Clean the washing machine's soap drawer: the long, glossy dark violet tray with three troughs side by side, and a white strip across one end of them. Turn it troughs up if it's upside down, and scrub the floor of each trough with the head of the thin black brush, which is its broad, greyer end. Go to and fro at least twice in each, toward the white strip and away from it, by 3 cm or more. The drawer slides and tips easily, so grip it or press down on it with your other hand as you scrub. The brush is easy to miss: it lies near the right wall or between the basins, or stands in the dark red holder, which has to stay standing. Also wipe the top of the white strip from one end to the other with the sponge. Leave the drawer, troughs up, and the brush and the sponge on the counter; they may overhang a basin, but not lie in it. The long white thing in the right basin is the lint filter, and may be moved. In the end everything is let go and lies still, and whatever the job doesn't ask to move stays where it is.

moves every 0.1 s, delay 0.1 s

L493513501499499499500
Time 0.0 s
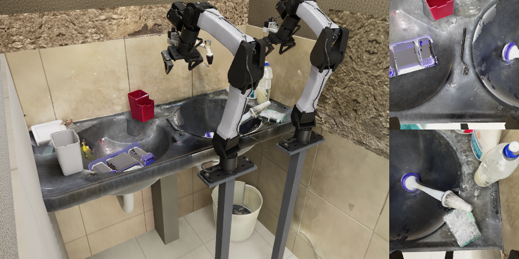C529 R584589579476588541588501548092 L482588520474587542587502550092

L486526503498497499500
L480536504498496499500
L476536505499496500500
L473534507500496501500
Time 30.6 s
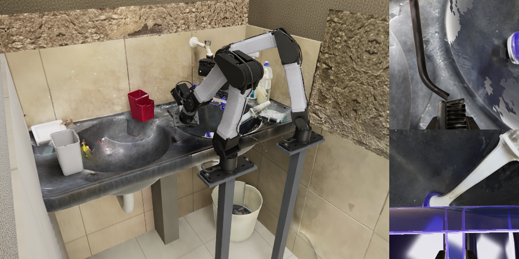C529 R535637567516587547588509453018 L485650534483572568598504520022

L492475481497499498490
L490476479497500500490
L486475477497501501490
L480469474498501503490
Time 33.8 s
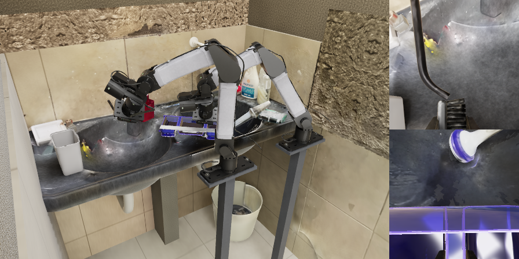C529 R510652530503584555599503489018 L431626494457569559590533528022

R505519506504500494490 L498498500
R505517506504500494490
R505516506504500494490
R505516507504500493490
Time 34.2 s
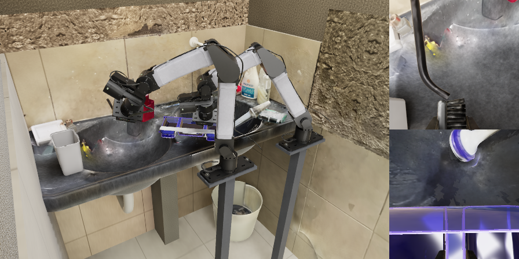C529 R510653530503584555599504489018 L431625494457568560590533527022

R506515507504500493490
R505513505504500494490
R503506503503500497490
R502500503
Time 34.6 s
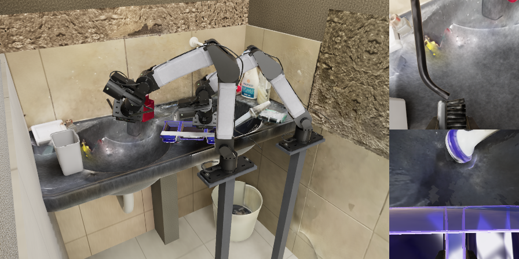C529 R511657531507582557599499489018 L431625494457568560590533527022

R502499502
R502499501
hold
hold
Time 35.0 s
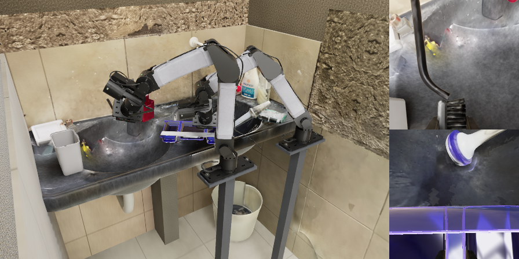C529 R511657532507581558599499489018 L431625494457568560590533527022

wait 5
R501501500
R501502500
R500503499
R500504499
R500504499499500500523
R499504500499500500523
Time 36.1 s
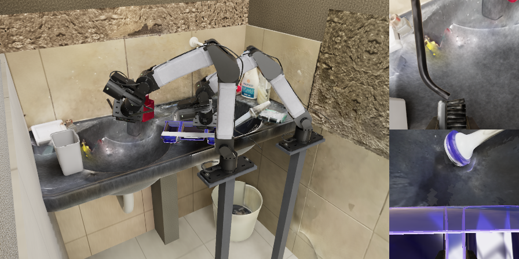C529 R512658532507581559599499489021 L431625494457568560590533527022

R499504499499500500518
R499504498
R499504498
R499504498
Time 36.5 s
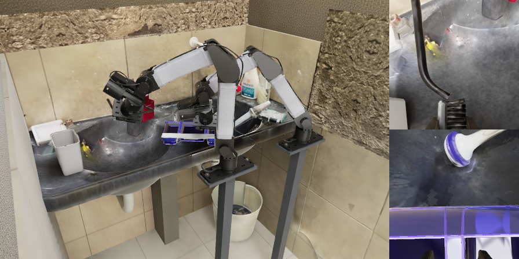C529 R512657532507581559599499488039 L431625494457568560590533527022

R502487495
R505470492
R510455493498499499540
R512442493498497500540
R521444501496492501532
R530453510495488500513
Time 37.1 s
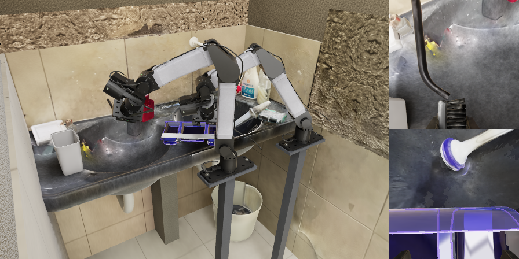C529 R514647531507581559599499489085 L431625494457568560590533527022

R537466517494484498506
R533477521493482497500
R527483522492481499500
R523484520491479500500
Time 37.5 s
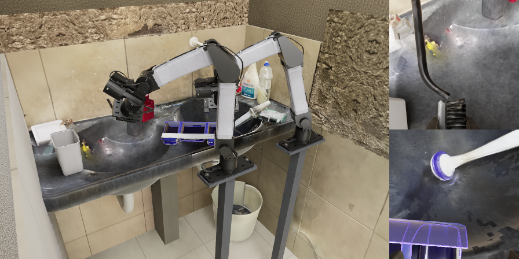C529 R529639539504582557600493502091 L431625494457568560590533527022

R511487511493483502500
R510486511493482503500
R513487513493480502500
R522486518492479501500
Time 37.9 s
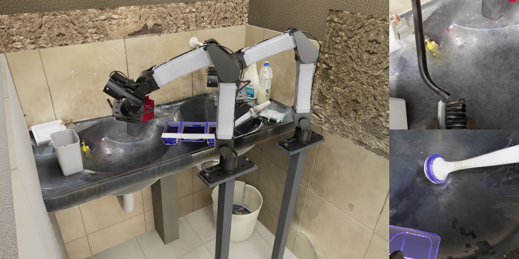C529 R538636544500585553598491516091 L431625494457568560590533527022

R512485513493483503500
R510486510493481504500
R514490510493479503500
R522491514492478503500
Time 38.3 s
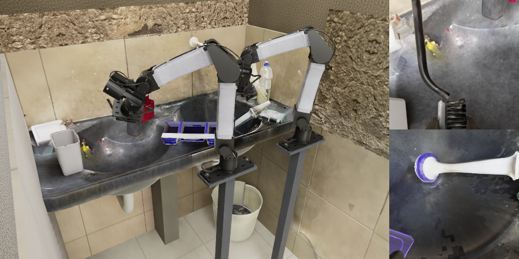C529 R547634551496588547595489528091 L431625494457568560590533527022

R525489516493477504500
R523491513494475504500
R521495510494474504500
R521498509494474504500
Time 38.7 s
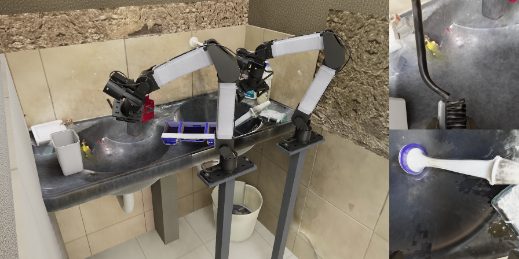C529 R562632557493592539591490540091 L431625494457568560590533527022

R521499509495474505500
R522500508496473506500
R521501507497473507500
R520502507497473507500
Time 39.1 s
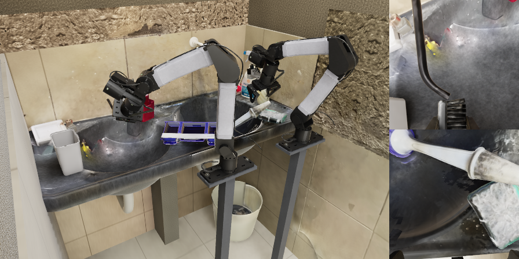C529 R576635561490595531585492552091 L431625494457568560590533527022

R520503506498472507500
R508500503499476507500
R510500502500475507500
R513501504500475507500
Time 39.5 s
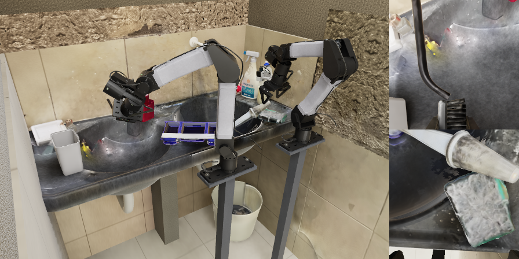C529 R586638564486596524576495564091 L431625494457568560590533527022

R522504506499477506500
R513503504500479506500
R506503503500478506500
R504501503501480507500
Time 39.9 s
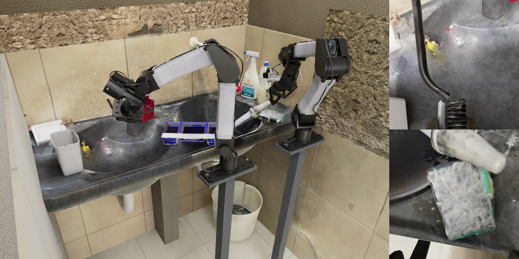C529 R596640566484597519569497572091 L431625494457568560590533527022

R505501504501483507500
R503499505502485507500
R499497505502486507500
R497495506503488507500
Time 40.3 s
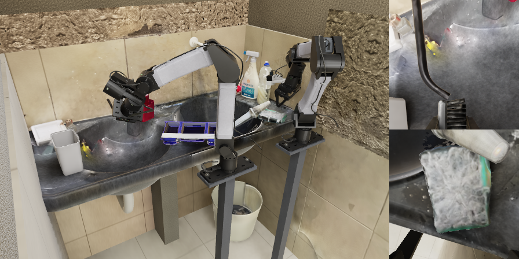C529 R602643566483597514562500578091 L431625494457568560590533527022

R496494507503490507500
R496492508504491507500
R497492509504491507500
R497491510504492507500
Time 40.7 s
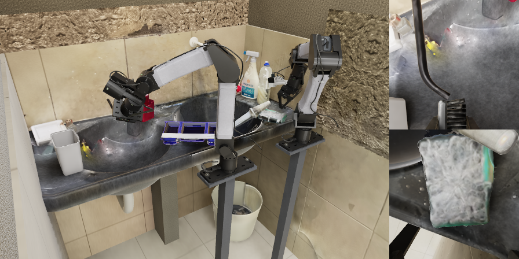C529 R604644566482598511558501581091 L431625494457568560590533527022

R495489510505493507500
R492488510506494508500
R490488509506495508500
R489488509506496508500
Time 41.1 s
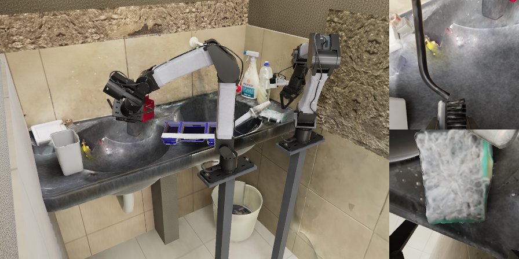C529 R606645566482598510556502583091 L431625494457568560590533527022

R489488509505496507500
R489488509505496507500
R490489508505497507500
R492493504503498506500
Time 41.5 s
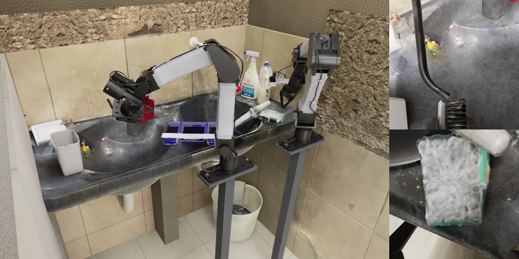C529 R604643568478597513554501584091 L431625494457568560590533527022

R494496502502499504500
R497497501
R499498501
hold
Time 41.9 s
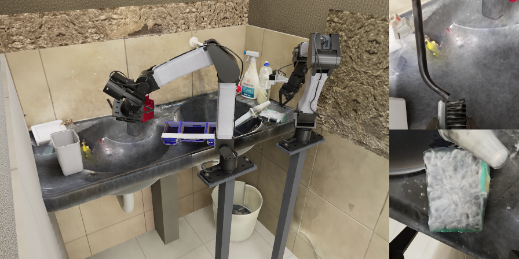C529 R603642568474596513553502585091 L431625494457568560590533527022

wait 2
R500513505501501501500
R500528509501502504500
R500529508501502504500
R498537508500502504500
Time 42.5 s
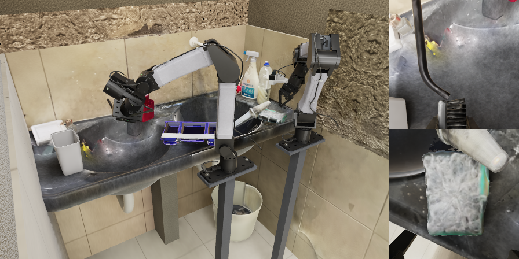C529 R602645569472595514553503585091 L431625494457568560590533527022

R499538510500503503500
R500535509499503502500
R500533509499503501500
R500500500500500500500
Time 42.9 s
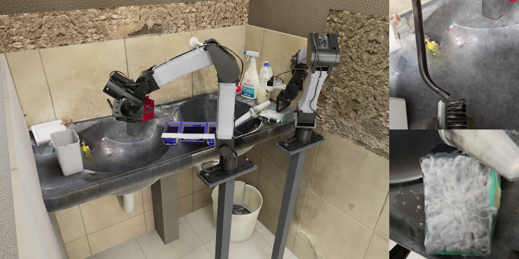C529 R600651569470594513552505586091 L431625494457568560590533527022

R500500500
R501498499
hold
hold
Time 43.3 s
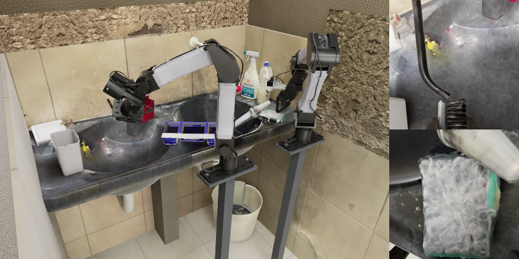C529 R600651570470594514551504586091 L431625494457568560590533527022

hold
R501506500499501497500
R501512501499502494500
R501517501499502492500
R502523501499503490500
R502527501499503492500
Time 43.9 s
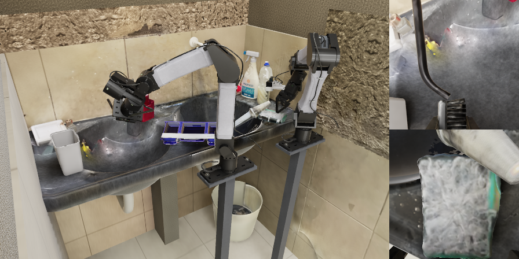C529 R600652570473595514551502586091 L431625494457568560590533527022

R503528501498503493500
R503526503499503495500
R502522503499503496500
R501520502499502496500
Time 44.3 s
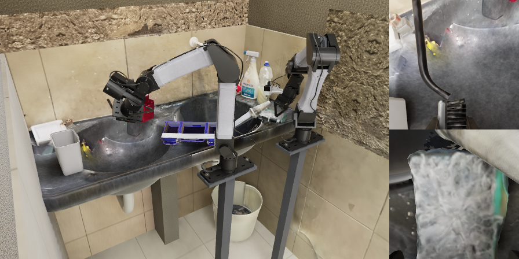C529 R599657570476596514552501585091 L431625494457568560590533527022

R500520501499502496500
R500521500499502496500
R501522499499502497500
R502519499499502497500
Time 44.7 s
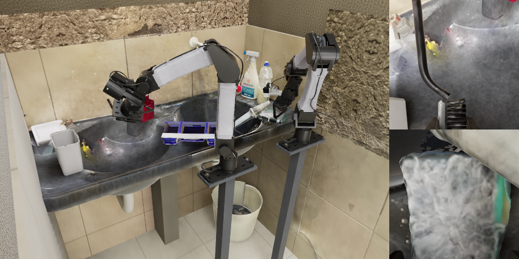C529 R599659571476596514553500585091 L431625494457568560590533527022

R502516499499502497500
R502513499499502497500
R502512498498502497500
R502513497498501497500
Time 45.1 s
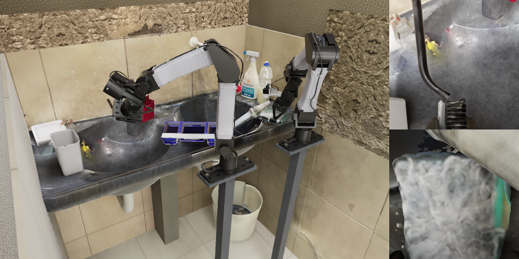C529 R599660572476596515553500585091 L431625494457568560590533527022

R502513496498501497500
R502510496498501497500
R501506499
R501502501
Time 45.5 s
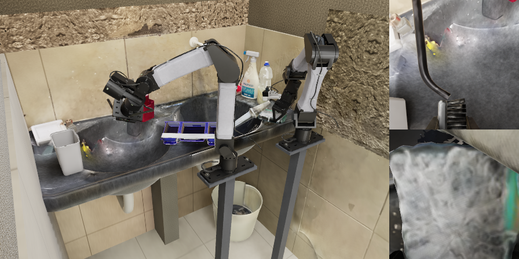C529 R599663571479597513554500584091 L431625494457568560590533527022

hold
hold
hold
hold
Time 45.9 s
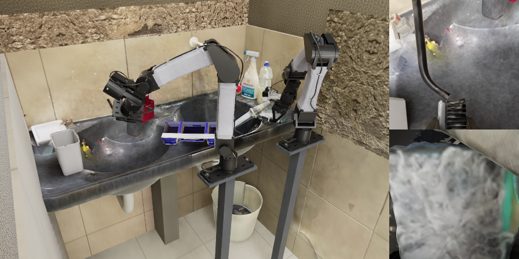C529 R599663571480597514554499584091 L431625494457568560590533527022

R500500499500500501460
R500500499500500501460
R500500499500500501460
R499500499500500501460
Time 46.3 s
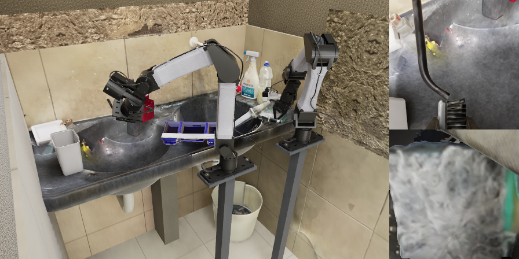C529 R599663571480597514554499584068 L431625494457568560590533527022

R499499499500499500460
R499499499500499500460
R500496491
R501493483
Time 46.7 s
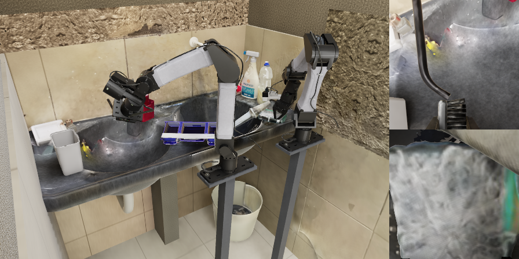C529 R599663571480597514554499584068 L431625494457568560590533527022

R500487474500498501490
R499484466498496501490
R492480460496494500490
R485477458496492500490
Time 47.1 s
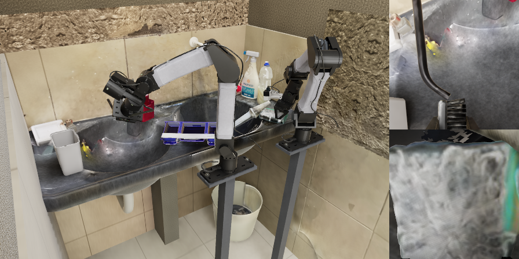C529 R599659564480596517553496585068 L431625494457568560590533527022

R475476461496492499490
R469478464495493498490
R469479468494496497490
R481482480496501497490
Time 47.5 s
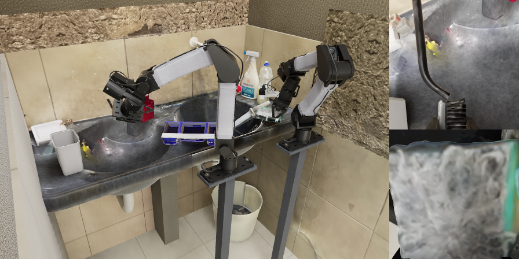C529 R589653553478597511539498592068 L431625494457568560590533527022

R482478486499503497490
R478476487501503497490
R470473483501500497490
R479478490502503498490
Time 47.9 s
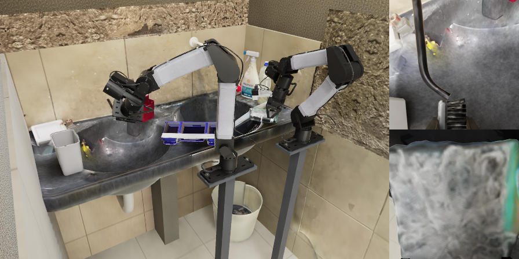C529 R580649546480598508533499594068 L431625494457568560590533527022

R480481490502504497490
R477484487502504497490
R469483482502501497490
R477485490502503498490
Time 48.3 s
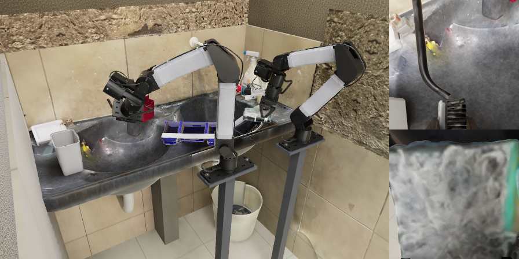C529 R571645539481598506528499596068 L431625494457568560590533527022

R477487492503505498490
R474489489503504498490
R466489483503501499490
R472489490503503500490
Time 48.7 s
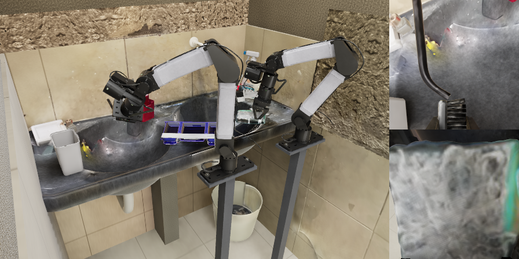C529 R563645532485599505525499597068 L431625494457568560590533527022

R470488492504503501490
R466488490505502502490
R459488484505500502490
R466489490504501503490
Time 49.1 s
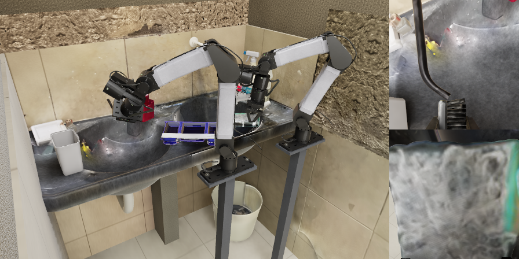C529 R556644526489599504521498598068 L431625494457568560590533527022

R463489491504502504490
R460488488504501504490
R453488482504498503490
R461489487504499504490
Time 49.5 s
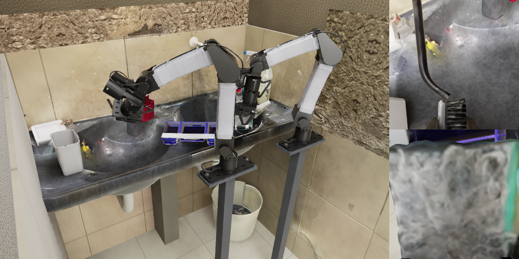C529 R546644519490599504518498598068 L431625494457568560590533527022

R463490489504500504490
R462490487504500503490
R455490481504498503490
R465491486503499503490
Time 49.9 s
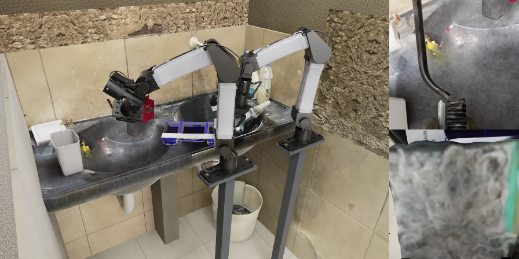C529 R535643513489599504514497599067 L431625494457568560590533527022

R465493490503500502490
R461494492503500502490
R453495489504498501490
R454498492504498501490
